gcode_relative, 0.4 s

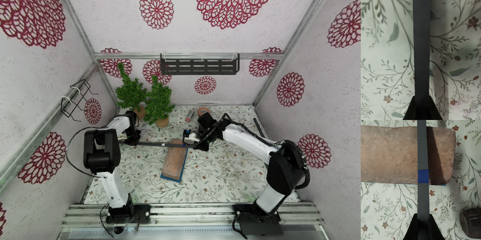R 299 -25 126, 5 45 -89, 98 -21 -5, 14. L 367 343 43, 0 5 -100, 98 -19 -1, 14. Camera -56 59 795, 63 0 -77, -1 -100 0

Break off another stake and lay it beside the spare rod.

T1 G91 G1 X11.5 Y-1.2 Z-1.0 A0.7 B2.0 C10.2 S0.0
T2 G91 G1 X0.4 Y-0.3 Z-0.3 A0.1 B0.0 C-0.3 S0.0
